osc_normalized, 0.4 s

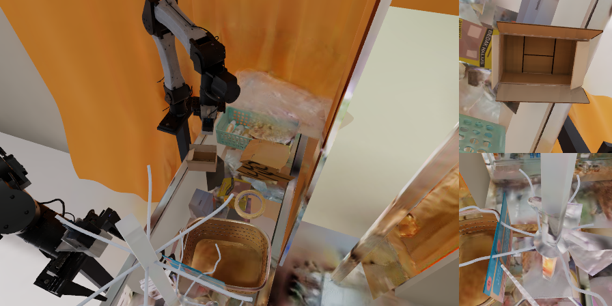R 278 -349 311, 83 3 -55, 3 -100 -1, 95. L 203 161 149, -4 -18 -98, -92 -38 10, 6. Camera 519 -435 820, -24 60 -77, 93 37 0

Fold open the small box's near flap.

[0.000, 0.000, 0.000, 0.000, 0.000, 0.000, -1.00, -0.012, -0.020, -0.018, 0.005, 0.005, -0.028, 0.88]
